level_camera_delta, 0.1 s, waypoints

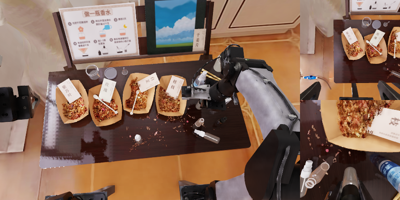R 192 629 230, -23 97 2, 4 -1 100, 25. L -316 403 152, -4 89 46, 100 -1 9, 92. Camera 701, 0 93 36, 100 0 0

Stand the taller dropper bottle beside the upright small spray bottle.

R441454450502508503489 L500500500
